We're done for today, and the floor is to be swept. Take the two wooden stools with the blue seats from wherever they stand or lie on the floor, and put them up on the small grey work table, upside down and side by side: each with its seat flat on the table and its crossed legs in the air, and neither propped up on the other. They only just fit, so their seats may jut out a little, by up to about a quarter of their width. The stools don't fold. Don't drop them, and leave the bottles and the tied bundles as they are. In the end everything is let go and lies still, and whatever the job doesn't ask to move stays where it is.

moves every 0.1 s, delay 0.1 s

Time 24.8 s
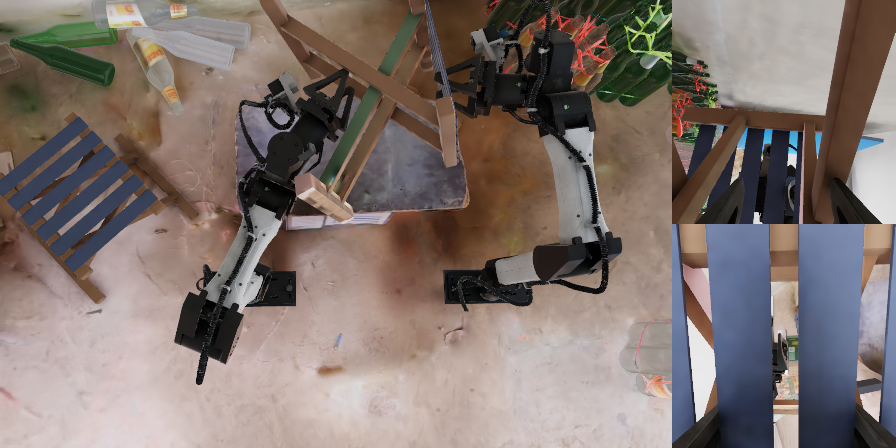C577 R568725363405528515529595507083 L529726364557486581473404502060

R495497494500495504490 L505471498509502499500
R495497494500495504490 L505471496510502499500
R495497494500495504490 L504471494510503499500
R495497494500495504490 L504470494510503499500
R495496494500495504490 L504470494510503499500
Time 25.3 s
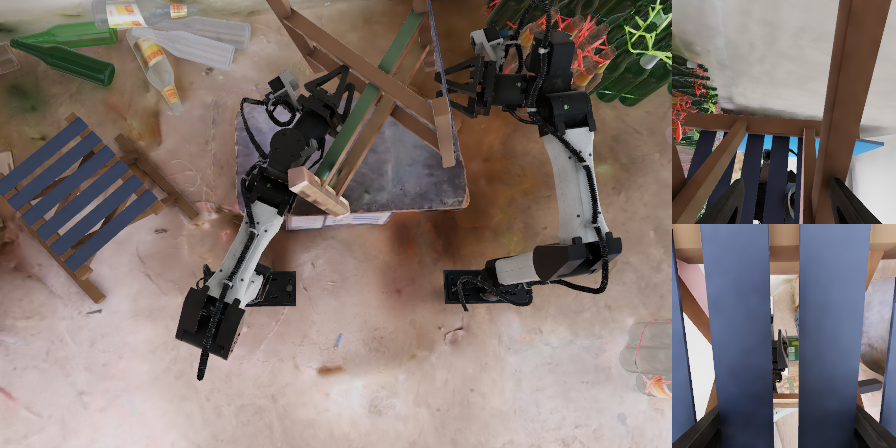C577 R568726363405528515530595507083 L529726366556486582473404502060

R496497494500495504490 L504471494510503499500
R496497493500495503490 L504473493509503499500
R496499492498495503490 L504478493508503500500
R497501492497495502490 L504480493507503500500
R497501492497495502490 L504480493507503500500
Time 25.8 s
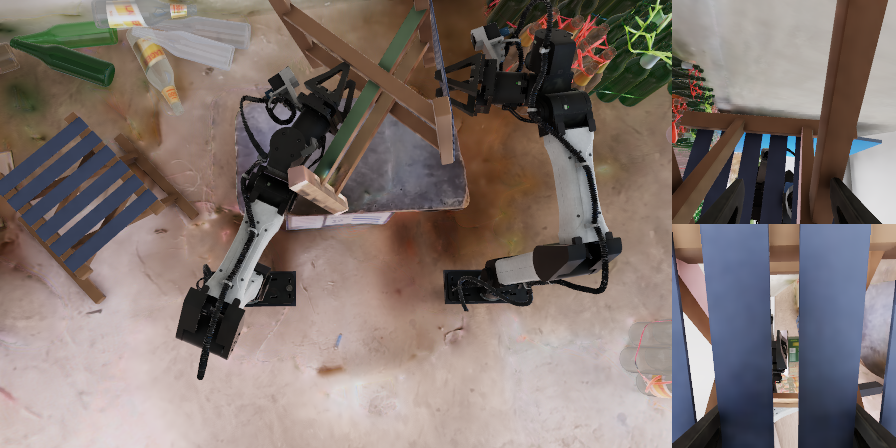C577 R568724363405527516528595509083 L529724366556484582473404500060

R497501492497495502490 L504480493507503499460
R497501492497495502490 L504480493507503499460
R496500492498495502490 L505487494505504500460
R496500493498495502490 L507497494502505502479
R496500493499495502490 L508501495500505503491
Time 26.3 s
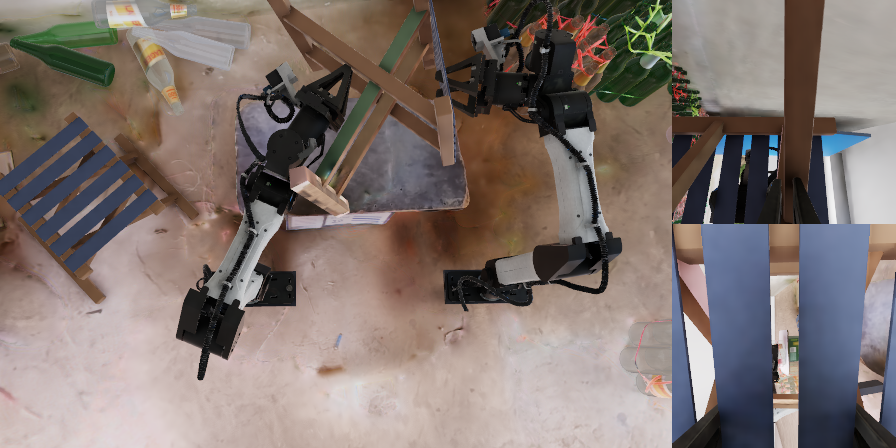C577 R568725363405527515528596508083 L528718365554477581470405493004

R495500493499495502490 L509504496499505503500
R495500493499495502490 L509504496499505503500
R496500493499495502490 L509504495499505503500
R496500493499495502490 L509504496499505503500
R495500493499495502490 L509504496499505503500
R496500493499495502490 L509504495499505503500
R496500493499495502490 L509504496499505503500
R496500493499495502490 L509504496499505503500
R495500493499495502490 L509504496499505503500
R496500493499495502490 L509504496499505503500
R496500493499495502490 L509504496499505502500
R496500493499495502490 L503503495499503501540
R495500493499495502490 L499503494500501501540
R495499493499495502490 L497504494499500501540
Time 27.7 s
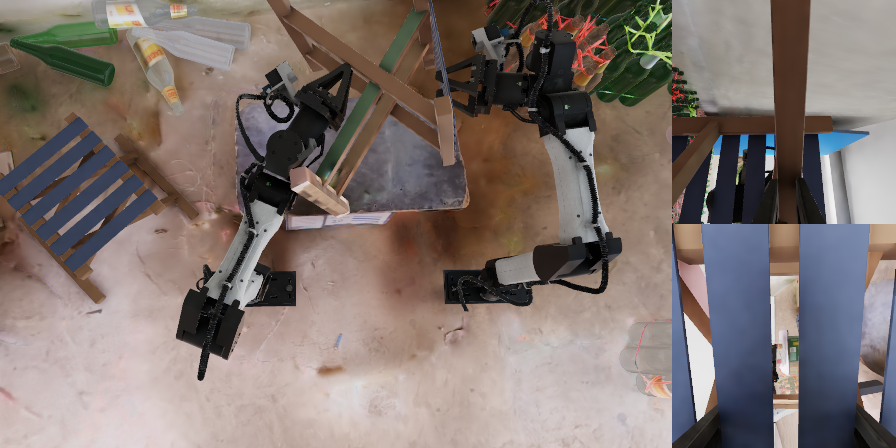C577 R568725363405527515529595508083 L528717365554476581470405491026

R499499495498497503490 L494504494500502501537
R504498500498499503490 L493504493501504501530
R504497501499499503490 L494505491501507501513
R504497500499499503490 L494507491501508501500
R503497500499499503490 L495509491500509501500
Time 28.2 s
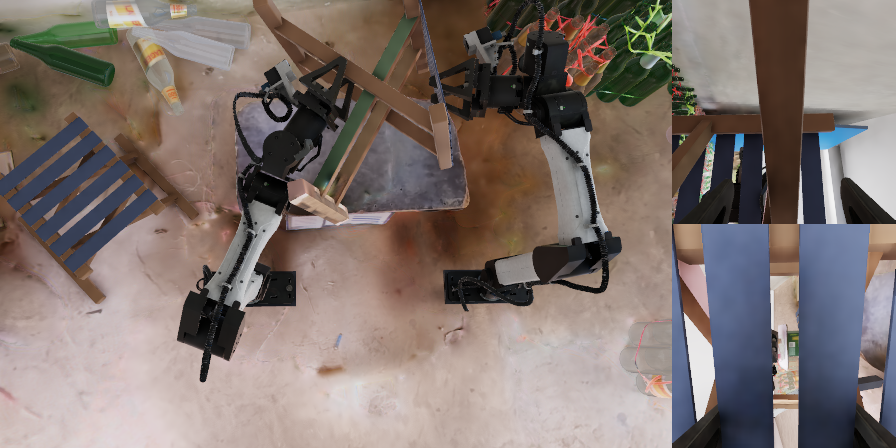C577 R566725361405528512529595509083 L527716364556474578471405489075

R501497498499498503490 L497509490500510501500
R499497497499497503490 L497509490500510501500
R497497496499497503490 L497509490500511501500
R497497496499497503490 L497510491499510501500
R497497496499497503490 L498511492498510501500
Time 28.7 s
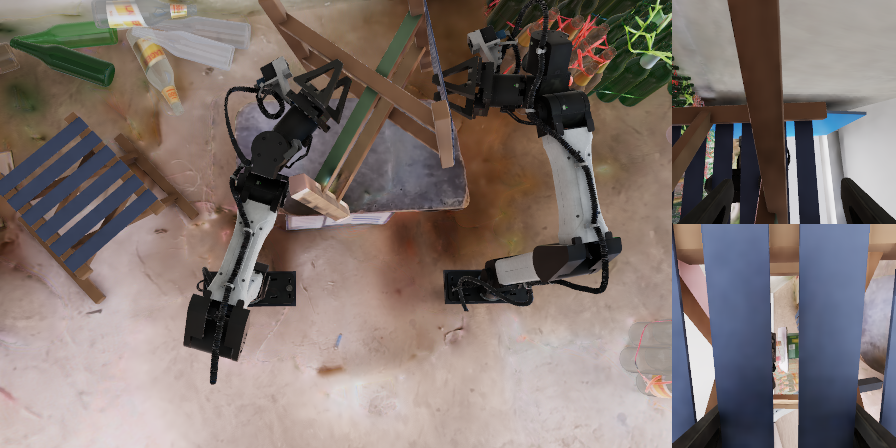C577 R567725362405528513529595508083 L526715362563471572471405488075

R497497496499496503490 L499513494497508501500
R497496496500496503490 L500514496496505501500
R497496496500496503490 L500516498495503501500
R498495495500497503490 L499517500494502501500
R498495495500497503490 L498516501494502500500
